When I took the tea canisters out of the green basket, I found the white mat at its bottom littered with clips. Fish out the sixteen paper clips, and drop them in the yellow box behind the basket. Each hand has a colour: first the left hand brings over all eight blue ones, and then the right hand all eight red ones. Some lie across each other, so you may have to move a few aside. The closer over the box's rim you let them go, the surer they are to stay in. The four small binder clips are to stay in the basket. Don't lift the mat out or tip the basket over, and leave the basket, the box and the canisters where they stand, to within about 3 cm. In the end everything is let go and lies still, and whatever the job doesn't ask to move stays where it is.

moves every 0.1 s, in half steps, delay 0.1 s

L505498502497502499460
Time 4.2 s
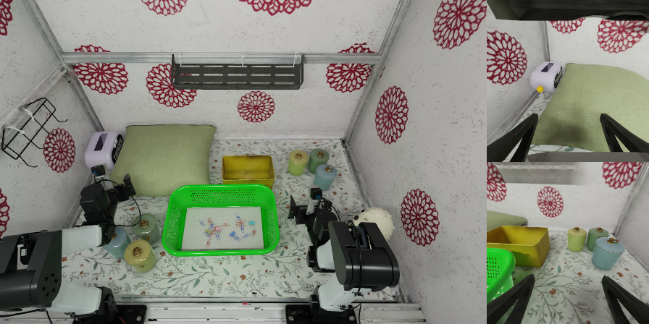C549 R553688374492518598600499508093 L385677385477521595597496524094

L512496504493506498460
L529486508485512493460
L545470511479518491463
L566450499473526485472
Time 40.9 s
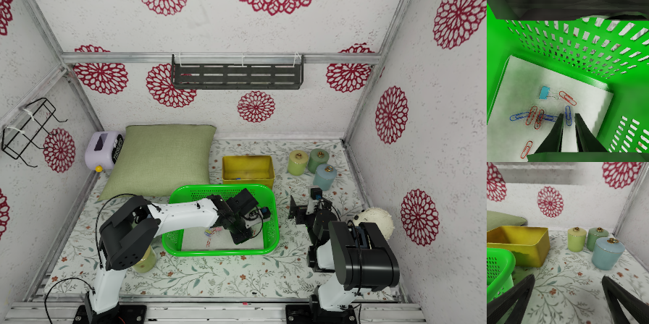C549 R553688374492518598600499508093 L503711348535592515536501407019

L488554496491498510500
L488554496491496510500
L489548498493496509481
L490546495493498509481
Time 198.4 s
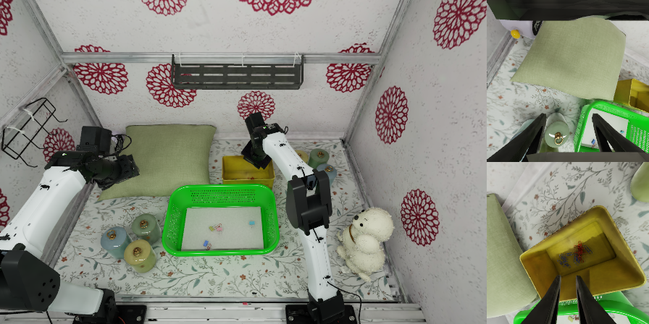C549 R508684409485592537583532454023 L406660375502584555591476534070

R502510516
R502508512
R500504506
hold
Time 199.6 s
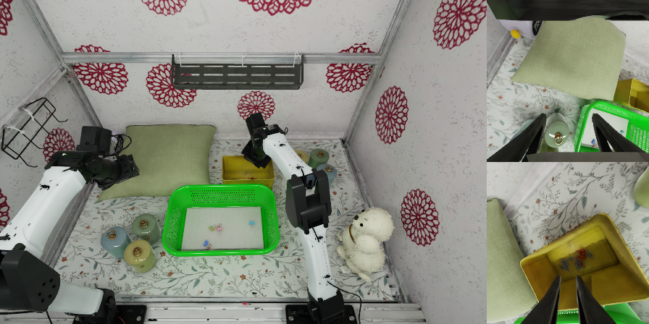C549 R508685411485591539583533455023 L406660375502584555591476534070

hold
hold
hold
hold
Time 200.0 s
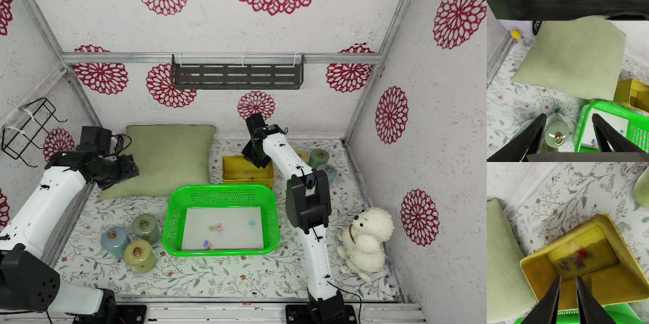C549 R508685411485591538583533455023 L406660375502584555591476534070

R493486488500496500500
R488472479
R469450439494486502500
R451428403489476504500
R426426365480466503500
R413430341472458504500
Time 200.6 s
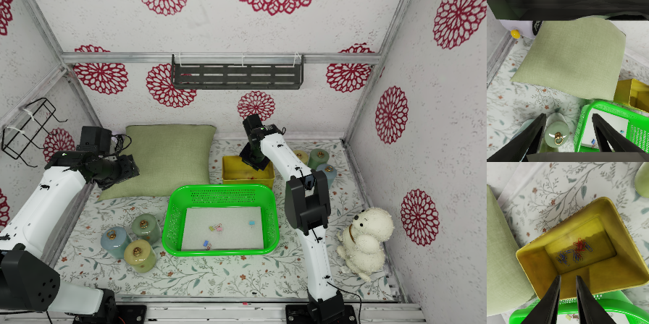C549 R503683402484594531586529459023 L406660375502584555591476534070

R409472337464458501500
R411514341458458496500
R417538347457462495500
R423554345454462492500
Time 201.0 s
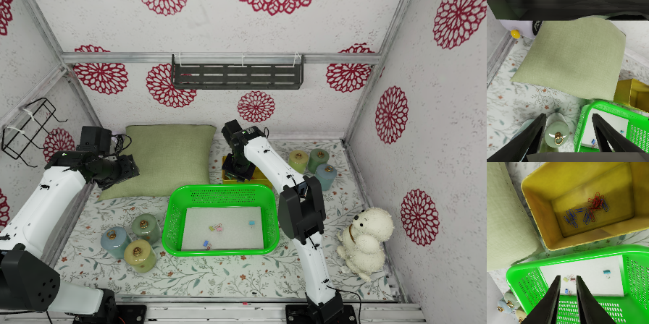C549 R487682381480597513594522475023 L406660375502584555591476534070

R434566341453464488500
R442570338451464484500
R452572332451466482500
R458568332452468481500
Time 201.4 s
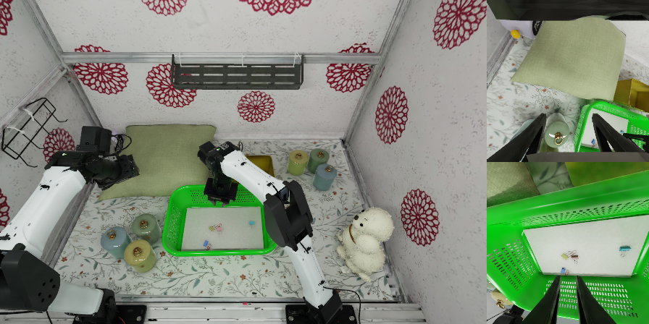C549 R475692358488599490599511491023 L406660375502584555591476534070

R467578348462478484500
R471588370472486489500
R479574416481496494500
R478552459490502502500
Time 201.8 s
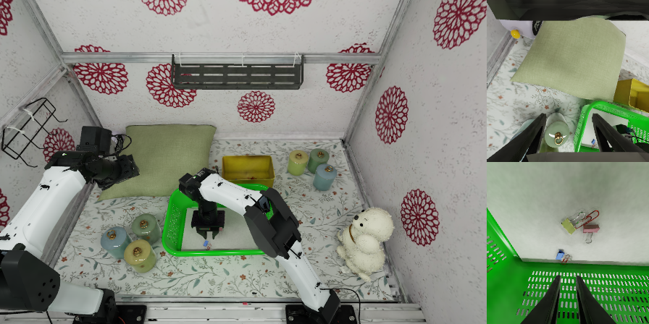C549 R470706336500596473600501504023 L406660375502584555591476534070

R481524488495506504500
R492508496497506503500
R499502492494506502500
R502500489494504500500
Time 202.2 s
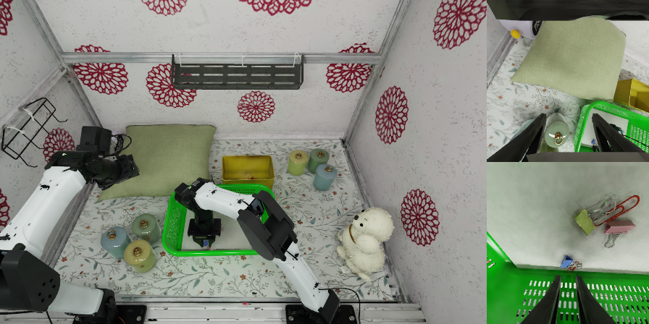C549 R467709336497597475600504503023 L406660375502584555591476534070

R505500485493504498500
R507500485493504498500
R506500487493504498500
R505496490
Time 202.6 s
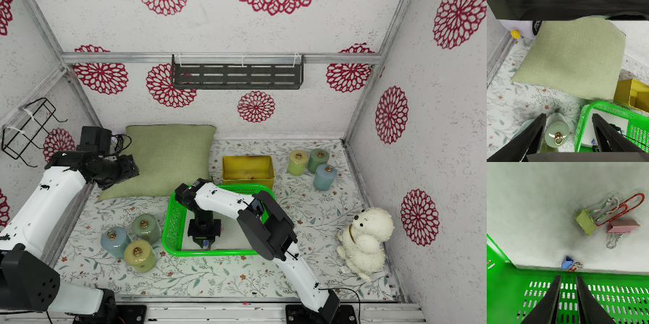C549 R468710335497596473600503502023 L406660375502584555591476534070

R502494495
R503494497
R504494499
R504494499
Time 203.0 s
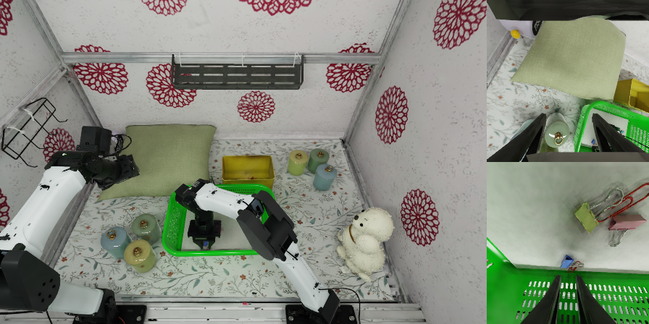C549 R468710335497596472600504501023 L406660375502584555591476534070

R504496499
R503496501
R501496502
R501496502
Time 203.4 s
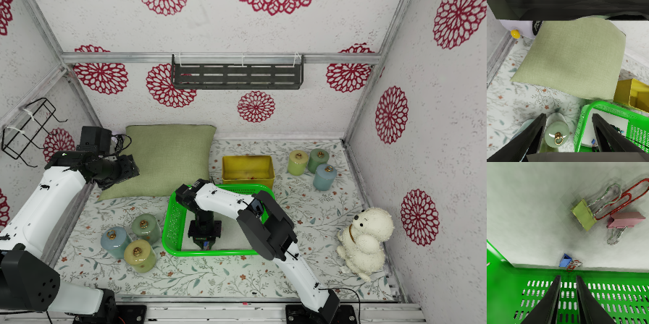C549 R468710334498596471600503501023 L406660375502584555591476534070

R501496502
R499496503
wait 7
R498498505504516499500
R497498510506532498500
R501510508503530497500
R502524506500520496500
R501536504498512494500
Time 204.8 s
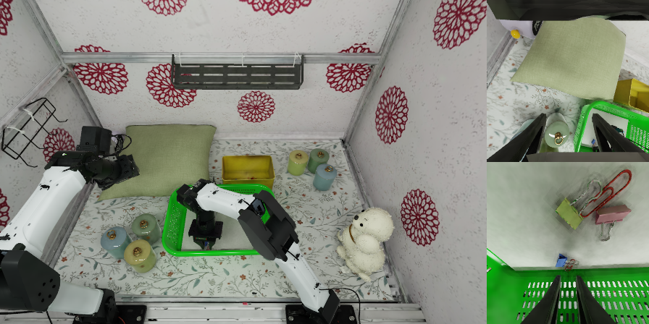C549 R469710335497596471599500490023 L406660375502584555591476534070

R504544500495506493500
R507554497495504491500
R511562494491502488500
R509558495494502489500
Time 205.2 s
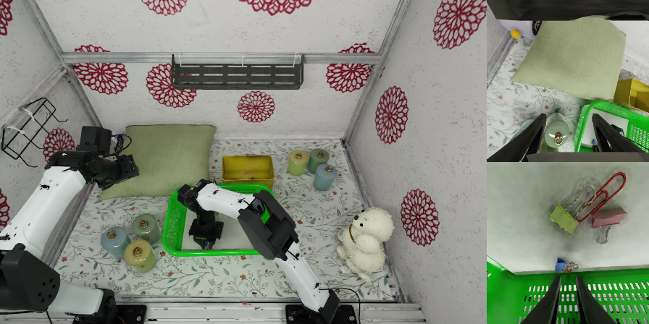C549 R469712335498596471599499488023 L406660375502584555591476534070

R507548495495502491500
R505542496495502493478
R507542495495502493478
R509542495495500491492
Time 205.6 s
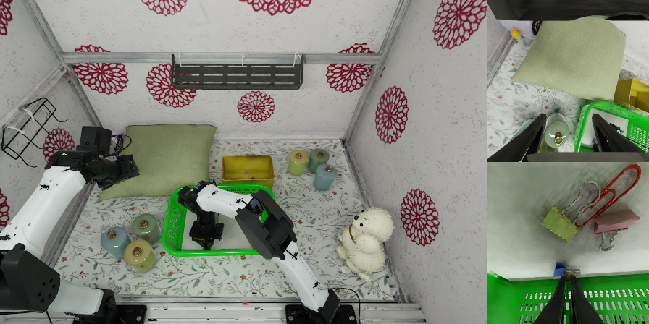C549 R469713335498595470599499487006 L406660375502584555591476534070

R509542495495500491495
R509542495495500491495
R509542495495500491495
R509542495495500491495
R509542495496500491496
R509542495496500491495
R509542495496500491495
R502514499501500497495
R495488504506500504495
R495480504506500504495
R495474504506500504495
R496444508507500506495
R496416512510500509495
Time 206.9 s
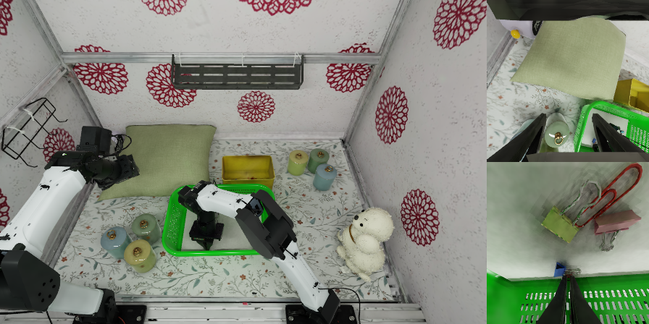C549 R469712335497595470599499487006 L406660375502584555591476534070

R498378518512500515495
R502352523515500518495
R508372516512500515495
R511402507509498512495
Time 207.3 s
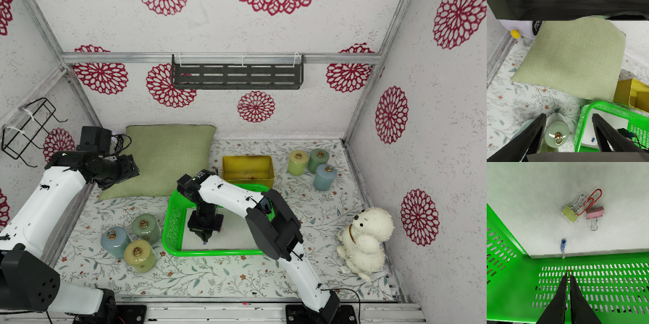C549 R468695338489596476599507485006 L406660375502584555591476534070

R511448496504496505495
R509474495
R503482497
R500482500
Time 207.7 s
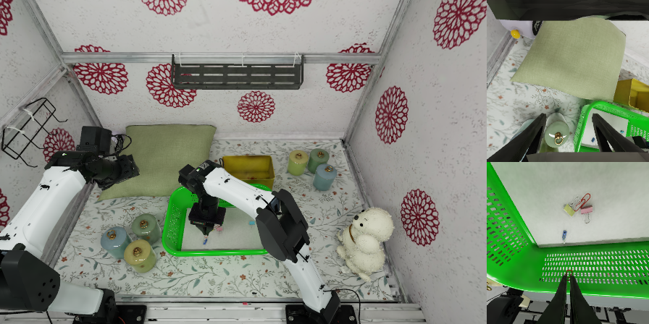C549 R470691338489596476599507485006 L406660375502584555591476534070

R498482501503496503495
R498482501503496503495
R496482501504498505495
R497486503
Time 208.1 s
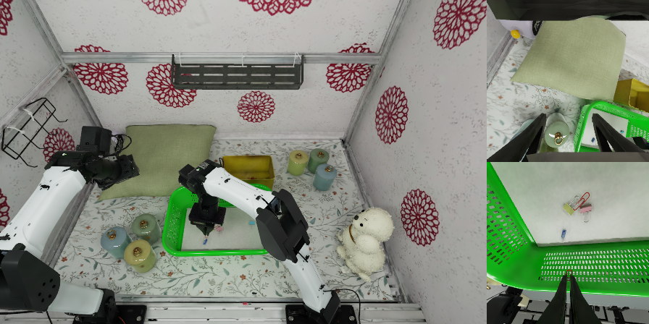C549 R470690338489596476599508487006 L406660375502584555591476534070

R496490501
R496496501
hold
R498504501
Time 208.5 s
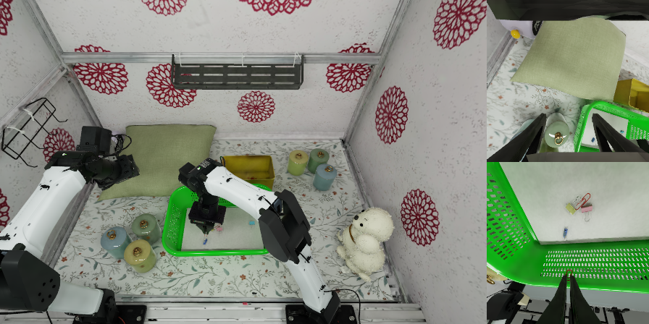C549 R470688338488596477599509487006 L406660375502584555591476534070

R498504501
R499504503
R499502503
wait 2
R502500512502502499495
R505498524504504500495
R515492558510508505495
R523484590517514506495
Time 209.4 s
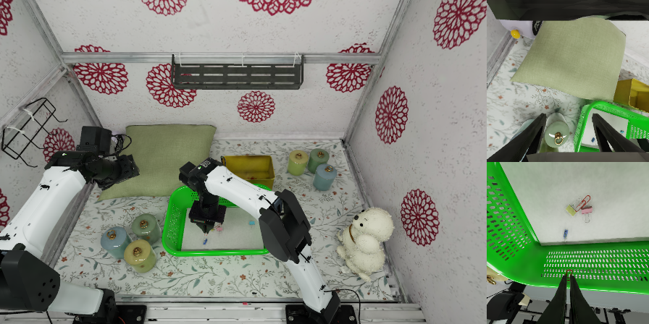C549 R470688340487597478598510485006 L406660375502584555591476534070

R535476623524518508495
R544472640531520508495
R554474640532520505495
R560478638531520503495
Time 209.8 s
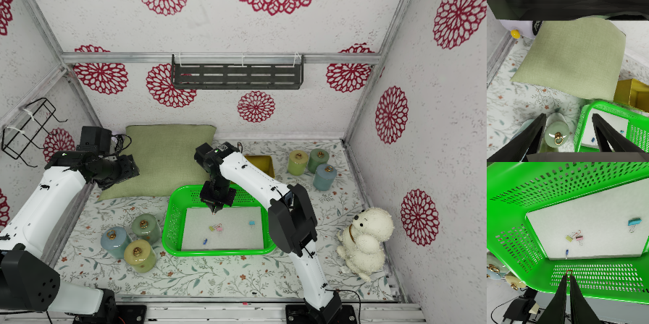C549 R478682360479598493595519475006 L406660375502584555591476534070

R569478632530520501495
R573476633530522501495
R578484633532522499495
R578490633531522497495
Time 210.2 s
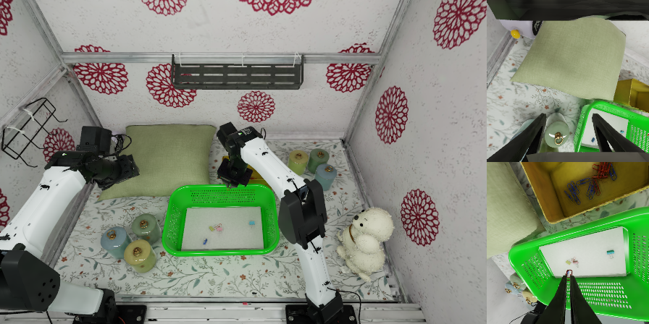C549 R490676379477597511590526466006 L406660375502584555591476534070

R573510639530524495495
R567528646530524495495
R557556635528522494495
R550570622525520493495
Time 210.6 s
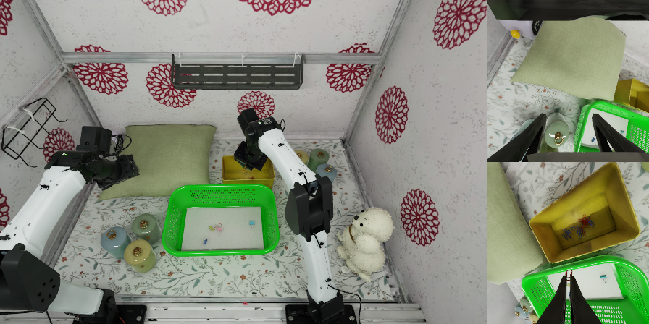C549 R503675399480594528585531458006 L406660375502584555591476534070

R532566592521514494495
R520560570515510494495
R507548547509506496514
R502536533506504498510
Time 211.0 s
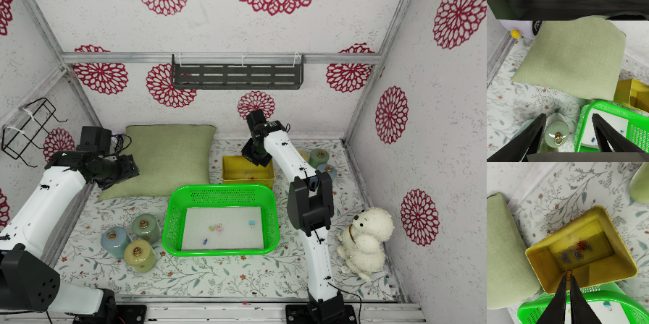C549 R507680408483591538583533456008 L406660375502584555591476534070

R502534523501504497507
R504536518
R504536516
R503536514
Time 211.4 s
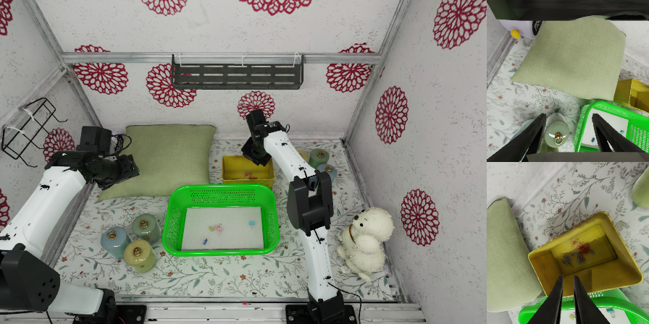C549 R507681410483591539583534456015 L406660375502584555591476534070

R502532512
R504518509
R502502506
R501496502
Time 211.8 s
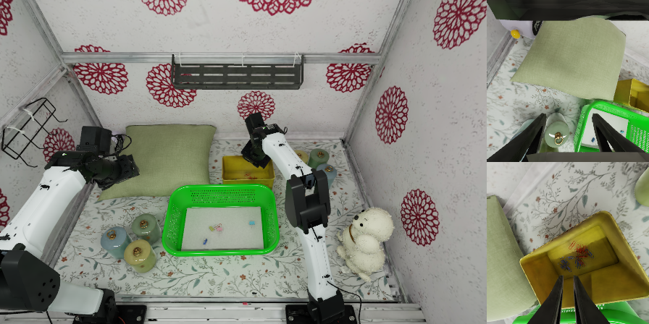C549 R508685411485591538583532455015 L406660375502584555591476534070

hold
hold
hold
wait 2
R494486489501500502514
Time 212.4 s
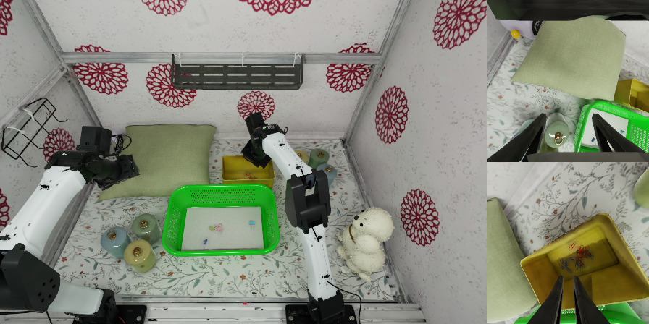C549 R508685411485591538583533455015 L406660375502584555591476534070

R487474483501500502514
R467450452498504505508
R450424425494508507500
R427416391486512507500
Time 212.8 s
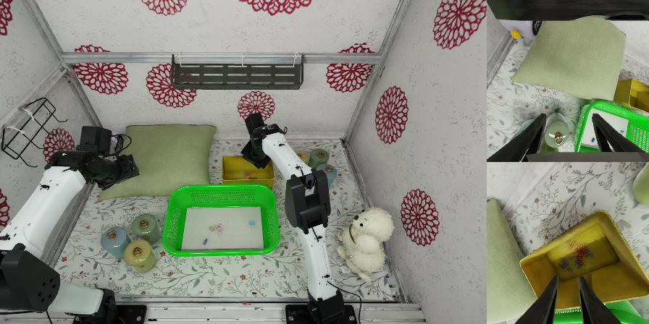C549 R506684408486592536581532451029 L406660375502584555591476534070

R414416368479516506500
R415448365475522503500
R424486364470526499500
R436524368467530491500
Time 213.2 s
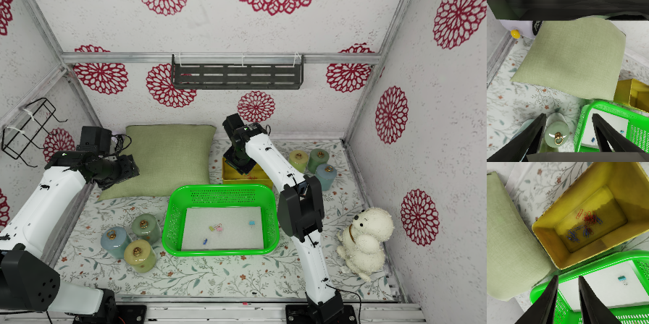C549 R489677391485595528578529444029 L406660375502584555591476534070

R442546372467532487500
R448560372470532481500
R452576371470532477500
R461592378474530476500
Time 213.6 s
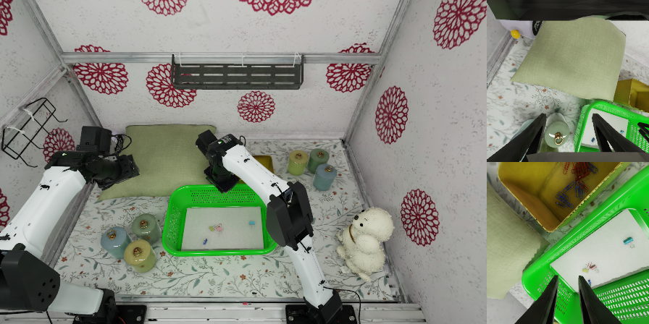C549 R476683372491598517572518433029 L406660375502584555591476534070

R469606388478528474500
R481620415484522480500
R483624444493516488500
R490598474500510494500
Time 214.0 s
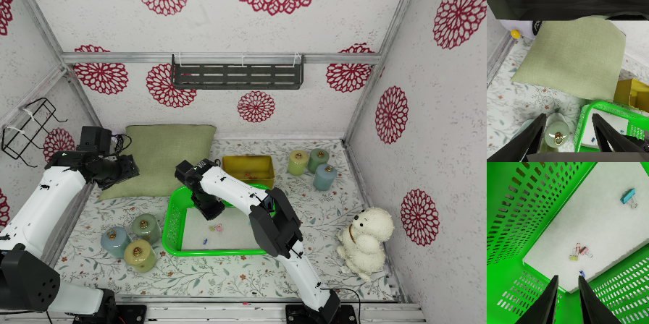C549 R470701355503600507567503426029 L406660375502584555591476534070

R489568493503508497500
R491532504504504499500
R496514501
R507508497
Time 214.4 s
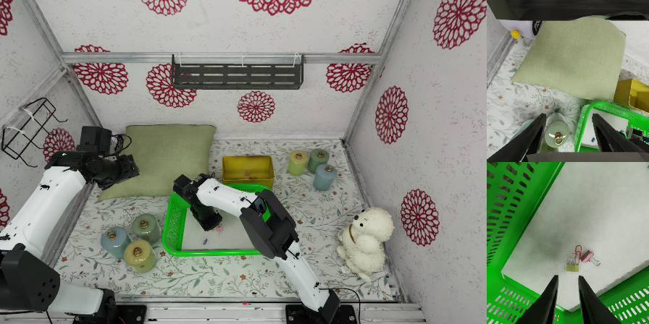C549 R468708355502600508565505424029 L406660375502584555591476534070

R511508494498502494500
R512508491497500493500
R512508491497500493500
R512508491496500495500
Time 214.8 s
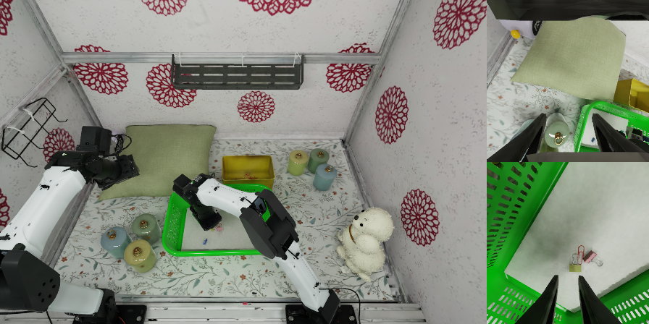C549 R468708356502600509564506424029 L406660375502584555591476534070

R509506490496500495500
R507504491
R504502494
R503500497
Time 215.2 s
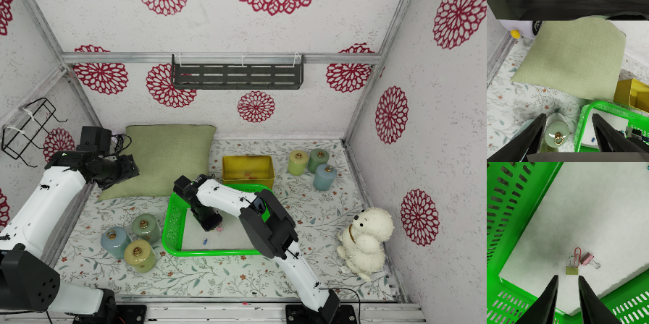C549 R470709355504600508564503423029 L406660375502584555591476534070

hold
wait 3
R492500495
R486500490501496502500
R490512491499496498500
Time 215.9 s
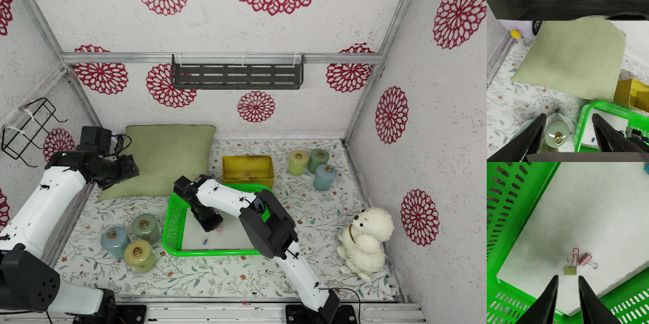C549 R469709354505600507565503424029 L406660375502584555591476534070

R495526493496498495500
R503536497495500493500
R506538500495500493500
R504530500496500495500
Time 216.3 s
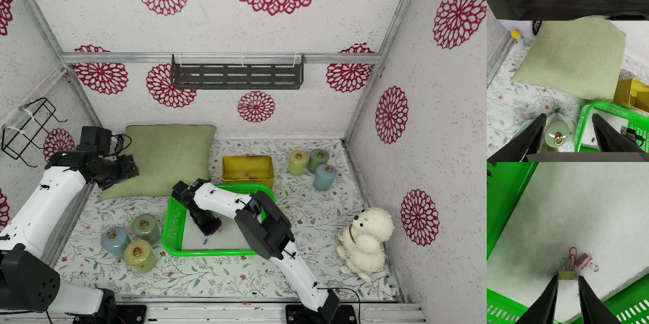C549 R469713352507600505566499424029 L406660375502584555591476534070

R506536500495500493500
R506536498495500493500
R506538498495500493500
R508538499495500493472
R507540497495500493472
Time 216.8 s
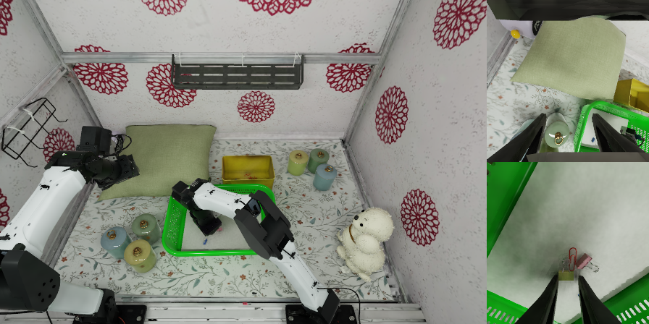C549 R469713353507600506566500424016 L406660375502584555591476534070

R512540493493500492485
R512540491493500492485
R512540493493500492485
R512540493493500492490
R512540493493500492490
R512540491493500492490
R512540491493500492490
R512540493493500492490
R505512496497500497490
R500484500501500504490
R498468501
R500452500498500501490
R487444516
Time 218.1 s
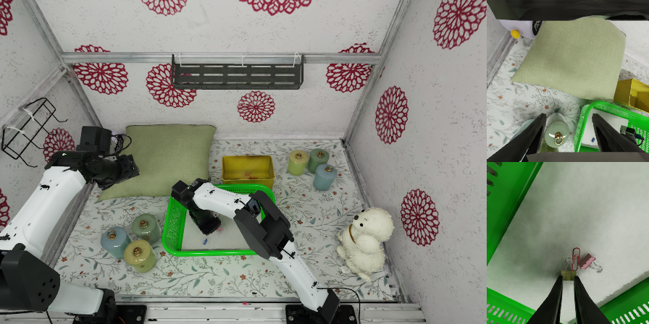C549 R469713353508600505566499424016 L406660375502584555591476534070

R470440533
R471484532
R489532517494500496490
R509552501493500492490
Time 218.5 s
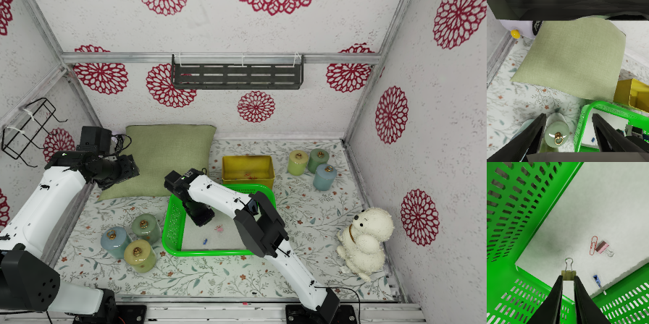C549 R464708357506600507566501424016 L406660375502584555591476534070

R505546502
R500522506
R493512511502500506490
R493510511502500506514
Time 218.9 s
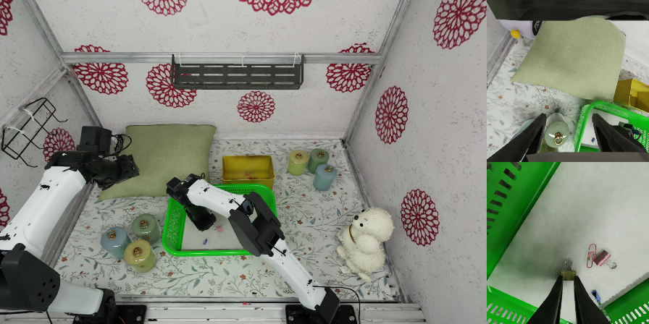C549 R465713356510599504565496424017 L406660375502584555591476534070

R492508512503500507510
R492510512503500507508
R489510515505500507500
R489510515505500507500
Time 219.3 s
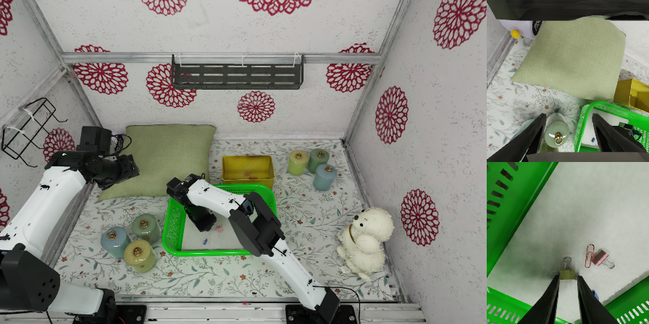C549 R466713355511599503565495424026 L406660375502584555591476534070

R489510515505500507500
R490510514505500507500
R489510515505500507500
R490510514503500507500
R489510515503500507500
R489510515505500507500
R489510515505500507500
R489510515505500507500
R489510515505500507500
R487498516505500509500
R485488518506500511500
R485480518507500512500
R484472519509500512500
R484436519509498514500
R482400520511498517500
R492374518511472517518
R505360513508444516518
R522384507506416511510
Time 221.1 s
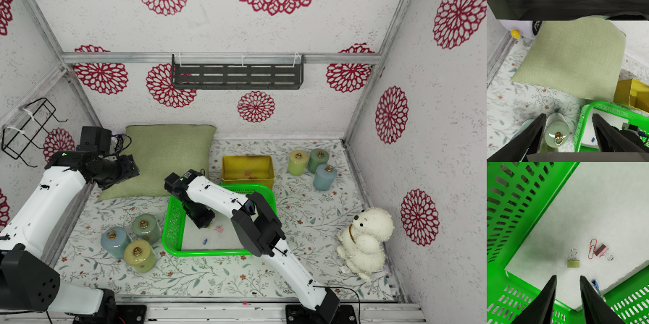C549 R464704357507600506572500431043 L406660375502584555591476534070

R524414506504396509500
R527446503502384506500
R522468502502376506500
R515474505505372509500
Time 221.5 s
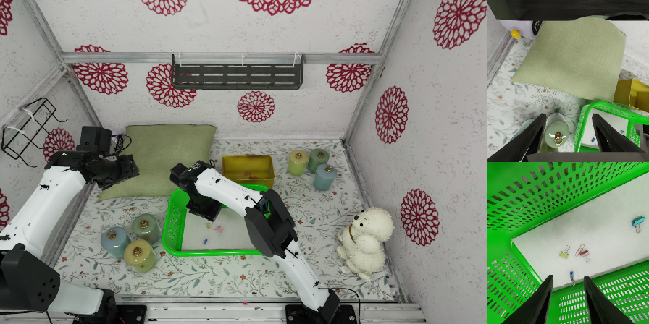C549 R471697356505600506596496474043 L406660375502584555591476534070

R509466507507372514500
R506464511511370517500
R504468511513370519500
R495516515513394519500
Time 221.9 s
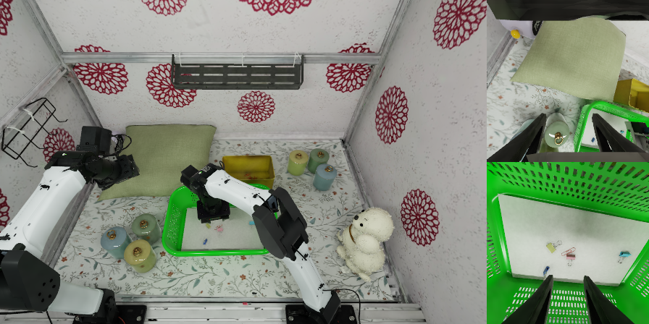C549 R478699354503600504594496533043 L406660375502584555591476534070

R485562516513420519500
R472564523511450519500
R464542529512470521500
R456508536513484523500
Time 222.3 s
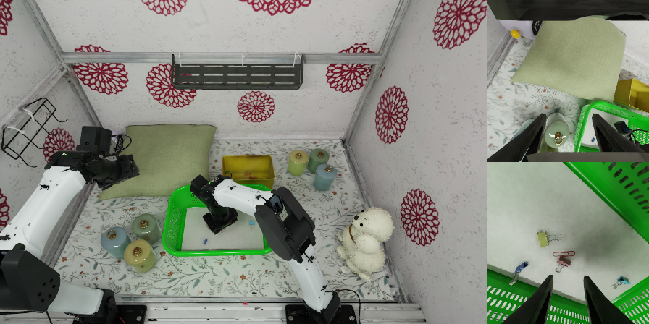C549 R480709353501600505580496560043 L406660375502584555591476534070

R464498529510492520500
R474496521506494515500
R480498514503496514500
R483498511502496512500
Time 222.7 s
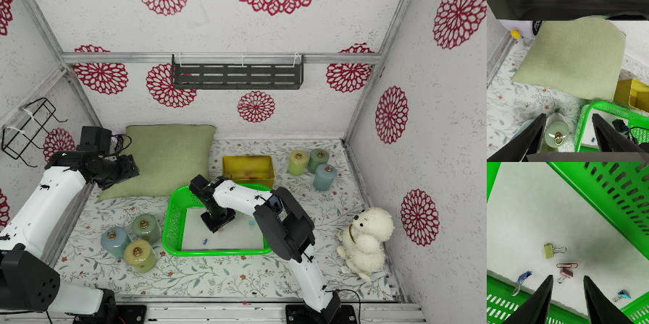C549 R477709355497600509578497562043 L406660375502584555591476534070

R483498511502498510500
R486496509502498510500
R488494509503500507500
R494496507
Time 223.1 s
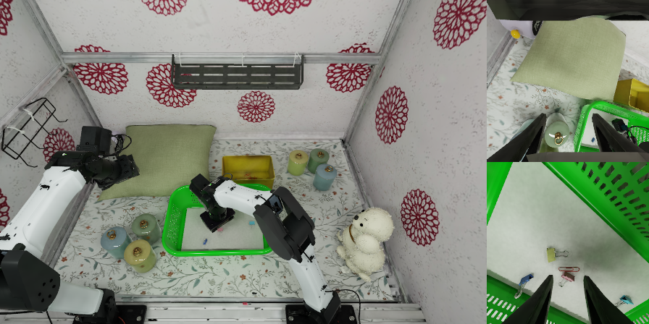C549 R476710356493599509578500563043 L406660375502584555591476534070

R497496503
hold
hold
hold
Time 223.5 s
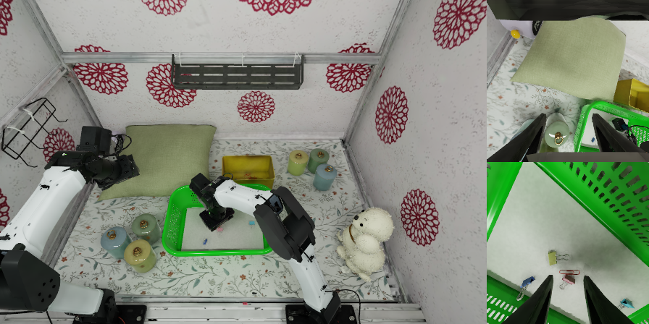C549 R475710356492599509578500563043 L406660375502584555591476534070

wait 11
R505512496497500497500
R507524495493498494500
R511536494493498492500
R512546491489498489500
R512554491489498489500
R514556491489498487500
R510542492492498490500
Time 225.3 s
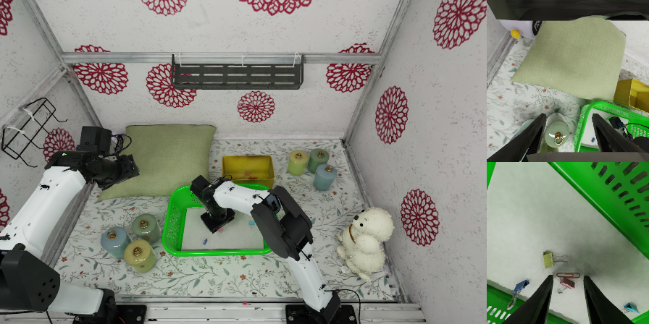C549 R476713356495600507578500563043 L406660375502584555591476534070

R508536493493498492500
R508538493493498492460
R508540493493498492460
R508540493493498492471
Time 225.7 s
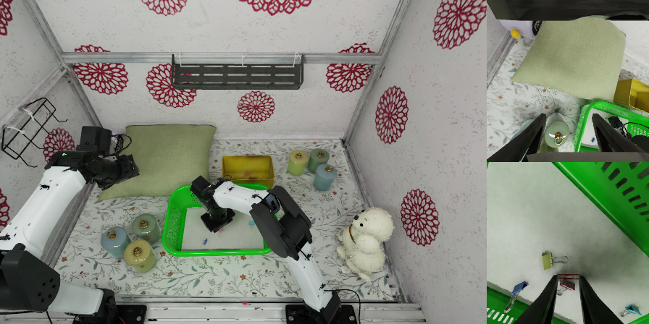C549 R476713356495600507578500563031 L406660375502584555591476534070

R508540493493498492471
R508540493493500492471
R508540493493498492490
R508538493493498492490
R508538493493498492490
R508538493493498492490
R508538493493498492490
R503510497497498499490
R497482503503498503490
R497476503
R497468503
R498440505
R496410506
R496372517504498505490
R500348523507498506490
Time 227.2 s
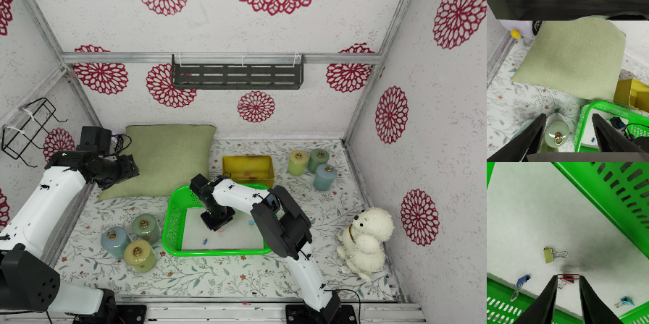C549 R476707356496600505578500563031 L406660375502584555591476534070

R508364516504500505490
R515392505
R516434492
R510462488
